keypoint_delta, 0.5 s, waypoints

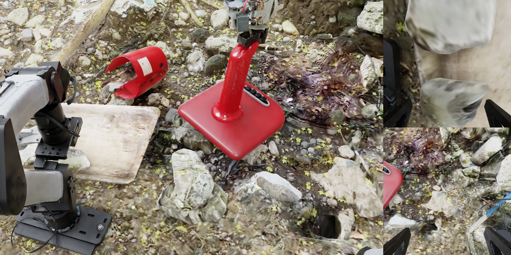R 419 486 440, 12 88 46, 96 1 -27, 95. L -289 733 480, -4 100 -2, 7 3 100, 93. Camera 779, 0 79 62, 100 0 0

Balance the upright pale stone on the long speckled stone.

R500500500 L499501500494497505495504514
